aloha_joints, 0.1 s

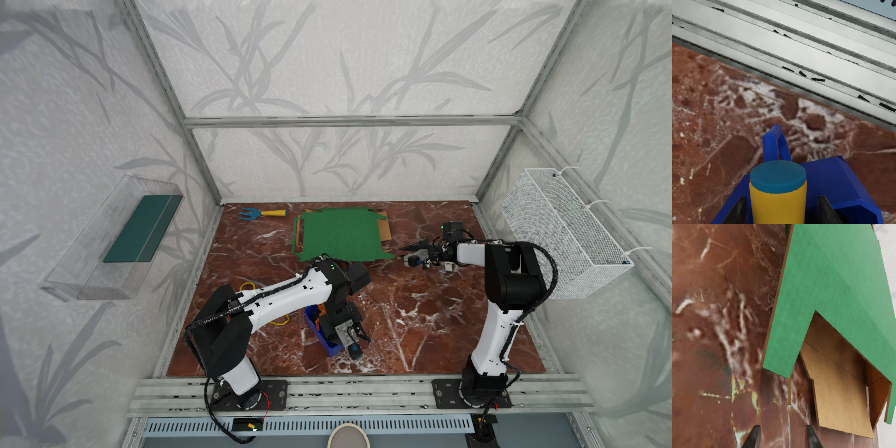R joints -2 116 64 -4 -56 -109, 431 -177 55, 34 82 -46, 65 15 74, 24. L joints -54 93 69 -66 23 104, 114 36 108, -32 -22 -92, -39 92 -8, 38. Camera -133 63 882, 65 0 -76, -1 -100 -1
[-0.949, 1.630, 1.206, -1.159, 0.393, 1.822, 0.40, -0.041, 2.019, 1.113, -0.077, -0.973, -1.895, 0.26]

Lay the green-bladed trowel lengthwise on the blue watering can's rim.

[-0.954, 1.628, 1.208, -1.170, 0.393, 1.815, 0.42, -0.041, 2.019, 1.113, -0.077, -0.973, -1.895, 0.26]
